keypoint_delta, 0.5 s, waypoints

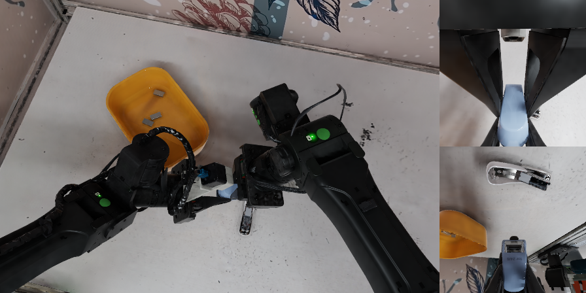R 33 607 150, -46 89 -5, 8 -1 -100, 24. L 7 627 148, 86 50 8, 10 0 -100, 27. Camera 760, 0 93 36, 100 0 0

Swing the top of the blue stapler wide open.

R527504501458472492458472501 L500500500498500526503500472
